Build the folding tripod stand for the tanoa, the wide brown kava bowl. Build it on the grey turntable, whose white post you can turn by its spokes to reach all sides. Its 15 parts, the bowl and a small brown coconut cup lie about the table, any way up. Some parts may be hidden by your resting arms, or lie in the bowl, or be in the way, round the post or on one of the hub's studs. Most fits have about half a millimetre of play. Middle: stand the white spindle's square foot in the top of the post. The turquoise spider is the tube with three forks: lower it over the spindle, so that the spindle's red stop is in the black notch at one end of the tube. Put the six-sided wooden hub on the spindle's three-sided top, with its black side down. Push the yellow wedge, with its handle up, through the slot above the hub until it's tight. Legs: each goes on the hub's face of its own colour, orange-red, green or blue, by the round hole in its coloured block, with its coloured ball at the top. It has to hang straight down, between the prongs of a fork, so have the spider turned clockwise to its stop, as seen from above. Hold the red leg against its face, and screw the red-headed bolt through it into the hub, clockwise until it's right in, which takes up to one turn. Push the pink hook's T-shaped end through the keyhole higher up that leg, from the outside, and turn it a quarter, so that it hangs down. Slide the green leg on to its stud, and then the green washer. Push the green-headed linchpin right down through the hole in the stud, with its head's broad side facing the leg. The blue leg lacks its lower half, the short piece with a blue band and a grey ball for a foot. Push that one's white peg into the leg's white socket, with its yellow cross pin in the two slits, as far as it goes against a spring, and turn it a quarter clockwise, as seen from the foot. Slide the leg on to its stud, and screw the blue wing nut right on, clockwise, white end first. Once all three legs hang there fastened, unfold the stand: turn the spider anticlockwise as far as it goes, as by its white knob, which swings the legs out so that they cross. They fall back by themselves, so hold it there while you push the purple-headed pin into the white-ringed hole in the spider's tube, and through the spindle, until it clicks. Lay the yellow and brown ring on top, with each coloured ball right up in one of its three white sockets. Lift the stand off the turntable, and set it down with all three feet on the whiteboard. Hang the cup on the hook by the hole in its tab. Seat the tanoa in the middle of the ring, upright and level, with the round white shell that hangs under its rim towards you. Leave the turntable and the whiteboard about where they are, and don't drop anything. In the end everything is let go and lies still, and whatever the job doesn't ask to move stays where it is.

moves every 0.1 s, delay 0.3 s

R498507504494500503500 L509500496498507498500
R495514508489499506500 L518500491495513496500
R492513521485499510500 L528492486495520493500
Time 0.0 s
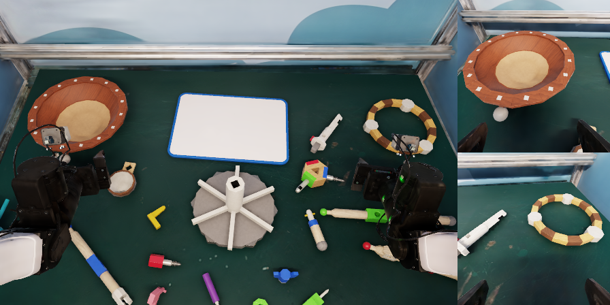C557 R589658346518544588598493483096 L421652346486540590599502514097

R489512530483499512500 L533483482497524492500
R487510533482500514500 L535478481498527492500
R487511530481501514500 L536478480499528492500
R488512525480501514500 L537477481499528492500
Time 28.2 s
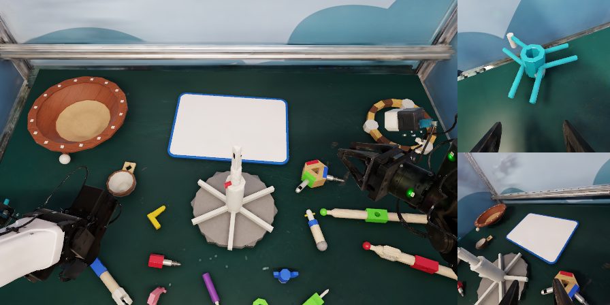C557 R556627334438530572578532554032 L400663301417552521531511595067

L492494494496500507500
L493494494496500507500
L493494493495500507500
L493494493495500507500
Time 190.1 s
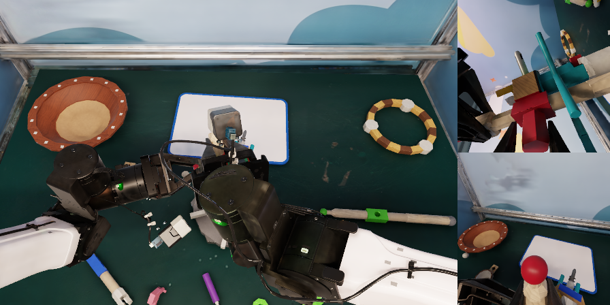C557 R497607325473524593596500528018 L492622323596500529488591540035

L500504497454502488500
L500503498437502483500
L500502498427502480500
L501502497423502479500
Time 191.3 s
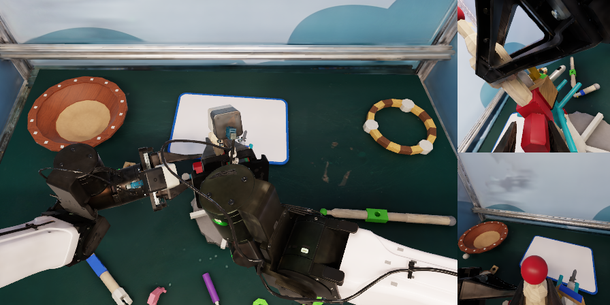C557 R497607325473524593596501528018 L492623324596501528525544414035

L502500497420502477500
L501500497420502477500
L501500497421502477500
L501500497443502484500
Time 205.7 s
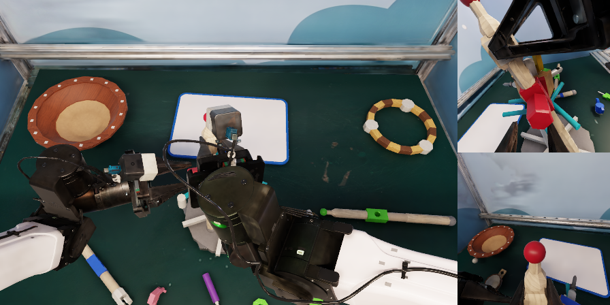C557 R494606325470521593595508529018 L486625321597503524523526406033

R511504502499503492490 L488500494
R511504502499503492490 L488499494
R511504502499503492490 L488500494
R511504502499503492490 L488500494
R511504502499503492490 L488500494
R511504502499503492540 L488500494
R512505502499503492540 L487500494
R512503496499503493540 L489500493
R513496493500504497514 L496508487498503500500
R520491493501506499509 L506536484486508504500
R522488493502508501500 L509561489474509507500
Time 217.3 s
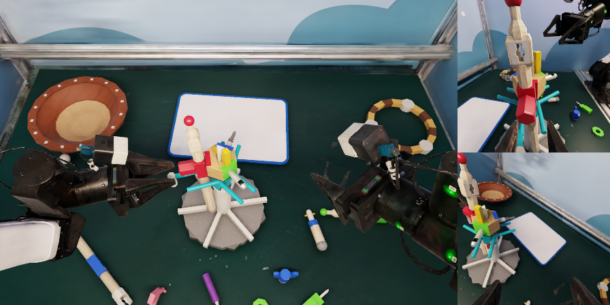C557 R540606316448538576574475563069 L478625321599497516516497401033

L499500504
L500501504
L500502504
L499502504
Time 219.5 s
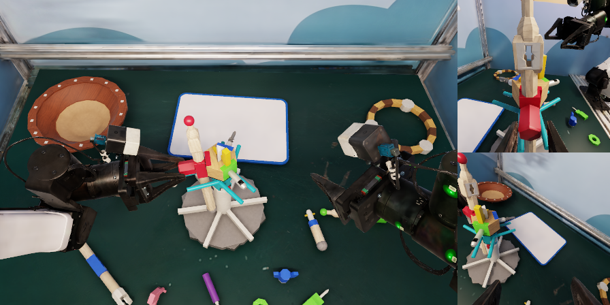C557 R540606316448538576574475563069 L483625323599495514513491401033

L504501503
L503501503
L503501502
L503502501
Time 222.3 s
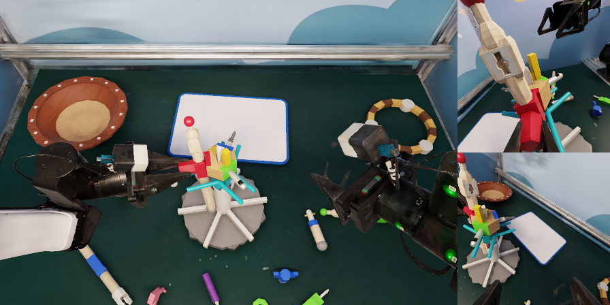C557 R540606316448538576574475563069 L485625324599495515515526405021

hold
hold
L500500500512499502500
L500500500523498503500
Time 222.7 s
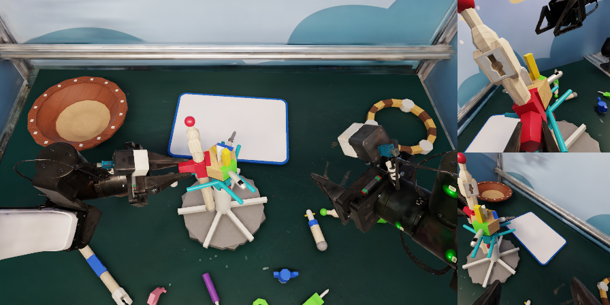C557 R540606316448538576574475563069 L485624324599495515515532407021

L500500500533498505500
L500500499538498506500
L500500499541498506500
L500500499542498506500
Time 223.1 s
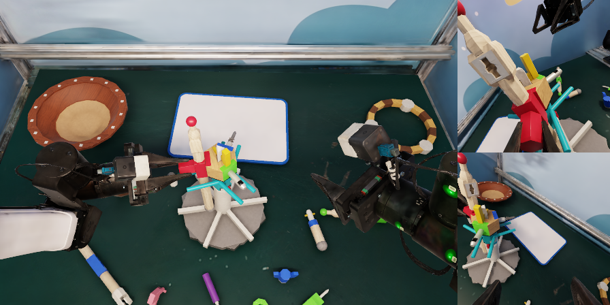C557 R540606316448538576574475563069 L485624324599496515515544412021

L500500499543497506500
L500500499544497506500
L500500499533498505500
L499501499522498503500
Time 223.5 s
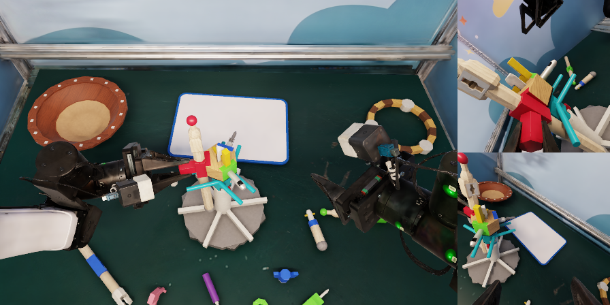C557 R540606316448538576574475563069 L485624324599496515513574434022

L499501500514498502500
L499501500510498501500
L499501501508498501500
L499501501507498501500
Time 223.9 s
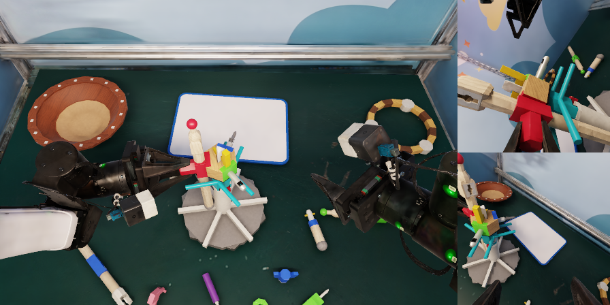C557 R540606316448538576574475563069 L485624323599496514510588454022

L499501501507498501500
L499501501505498501506
L499501501503498500500
hold
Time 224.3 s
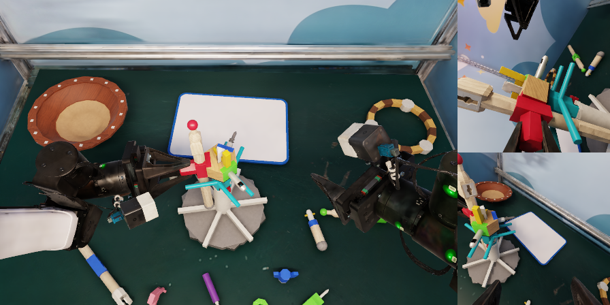C557 R540606316448538576574475563069 L485624323599496513510591459022

hold
hold
hold
hold
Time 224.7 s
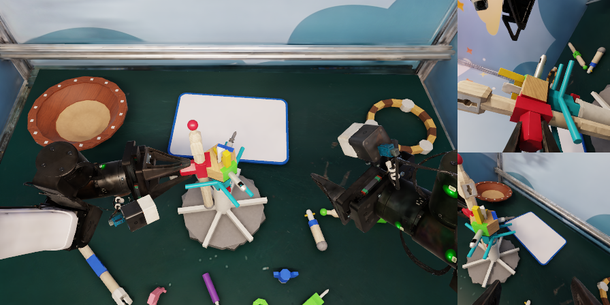C557 R540606316448538576574475563069 L485624323599496514509592463022

hold
hold
hold
L500501500484501498500
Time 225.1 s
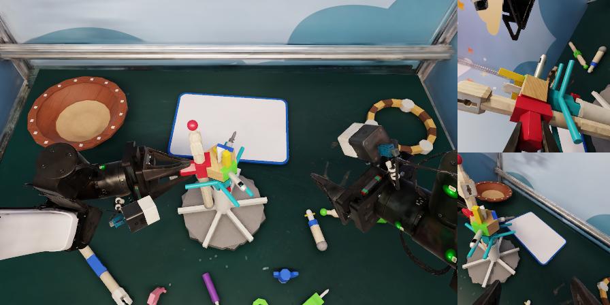C557 R540606316448538576574475563069 L485624323599495514510593464022

L500501500470502496500
L500501500471502496500
L501501498477503497500
L501501498484503498500
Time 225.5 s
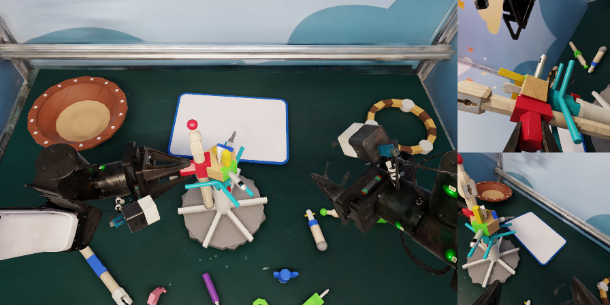C557 R540606316448538576574475563069 L485624323599495515511591461022

L501500498487503499500
L501500498488503499500
L501501498489503499500
L501500498489503499500
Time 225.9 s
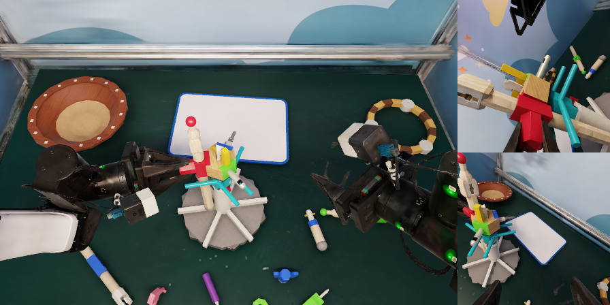C557 R540606316448538576574475563069 L485624324598495517513586450022

L501500498491503500500
L501501498493503500500
L501500498496503500500
hold
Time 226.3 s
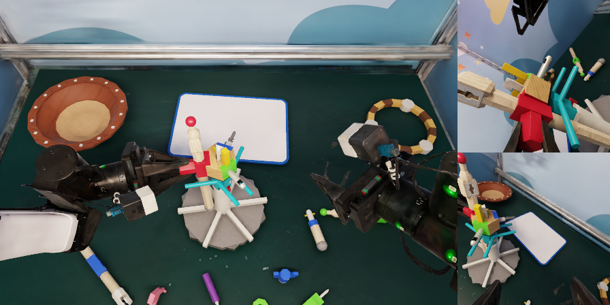C557 R540606316448538576574475563069 L485624324598495517514583446022

L500500498501502501514
L500500498502502501508
L496499498504501500500
L491496499506500500500
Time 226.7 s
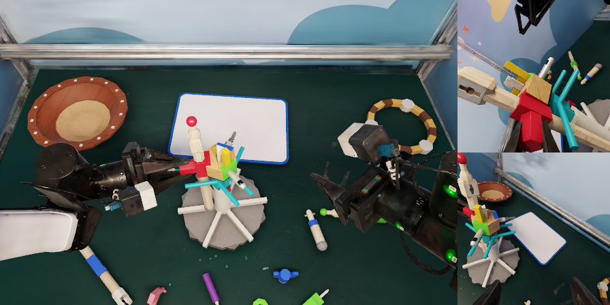C557 R540606316448538576574475563069 L485624324599495516513579440024

L486497498505499500500
L484497497505499500500
L487497496505499499500
L489495495506500499500
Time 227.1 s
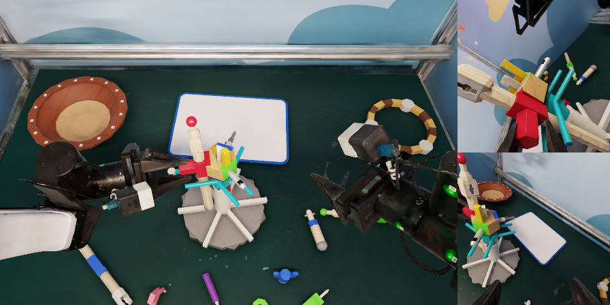C557 R540606316448538576574475563069 L484625323599497514511577438030

L491495495506500499500
L490496497505499499500
L490498497504499500500
L489499497504498500500
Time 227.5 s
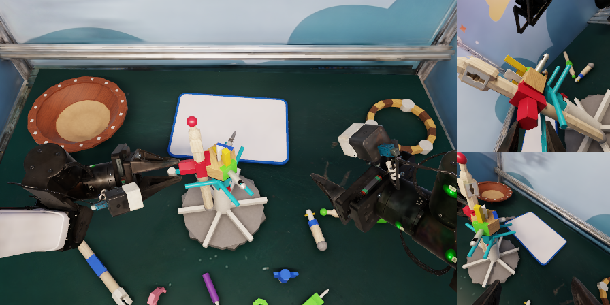C557 R540606316448538576574475563069 L480625323599497514511578438030

L492499497504498500500
L495498497504499499500
L498496497505499499500
L498496498505499499500
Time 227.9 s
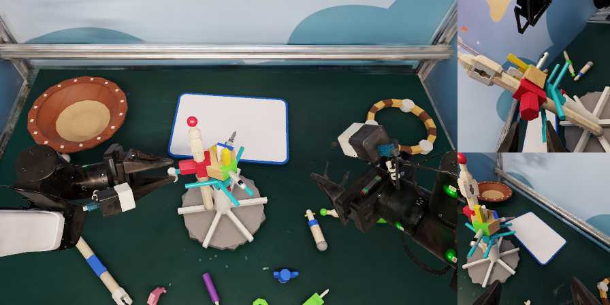C557 R540606316448538576574475563069 L477625323599497514511578438030

L498498499504498500500
L498499499503498500500
L498499500503498500500
L499498501503499500500
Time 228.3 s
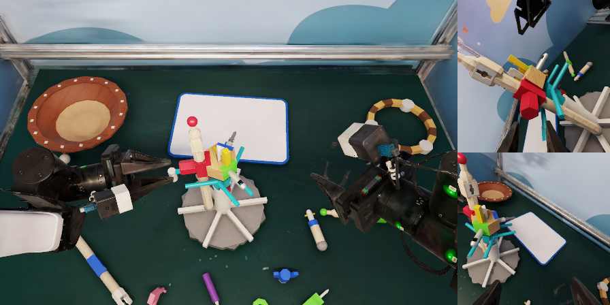C557 R540606316448538576574475563069 L477625322599496514511578439030

L499497501503499500500
L500497501
L500497501
L500498501
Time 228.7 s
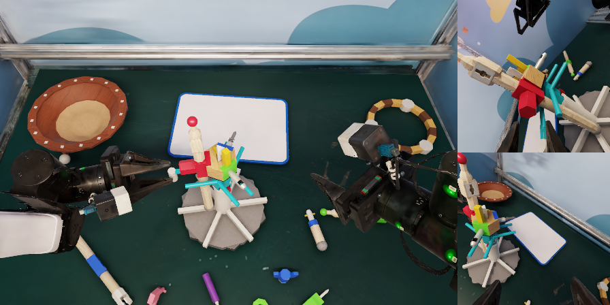C557 R540606316448538576574475563069 L476625322599496514511579439030

hold
hold
hold
R496507501498495495500
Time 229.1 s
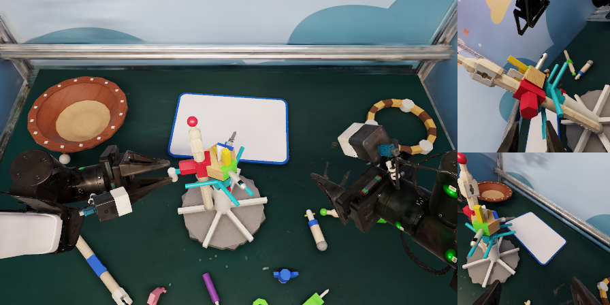C557 R540606316448538576574475563069 L476625322599496514512580441030

R492513501497490490500
R489522504495485486500
R486532507493481483500
R486538507491479483465
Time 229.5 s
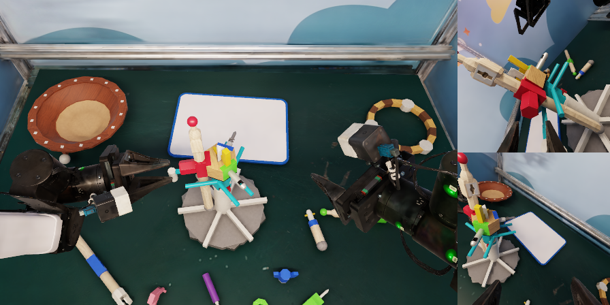C557 R540606316447538576572474564069 L476625322599496515512580441030

R486537506490477484465
R487536504490475487482
R488533502491474489500
R489536500490473492500
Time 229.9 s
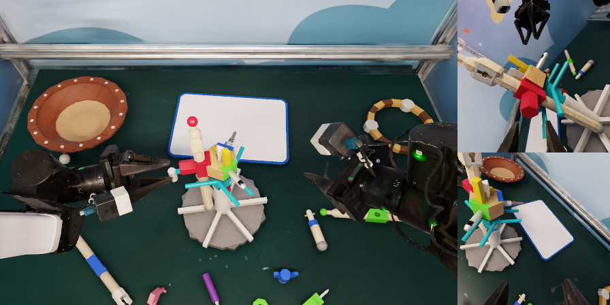C557 R537615320445554564558469576044 L476625322599496515512580441030

R489538498489472494500
R490539497488471497500
R490539496488471500500
R491539495488471504500
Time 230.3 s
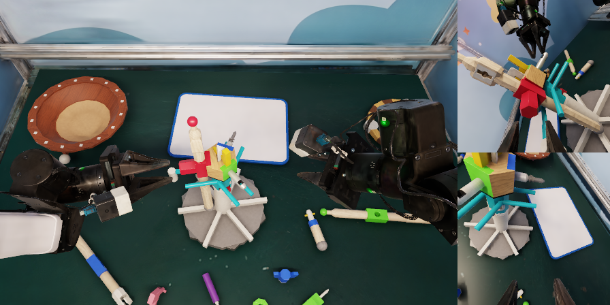C557 R535626325441567546536471589034 L476625322599496515512580441030

R492539494487471507500
R493538493487473511500
R493536493488475514500
R493533492488480515500
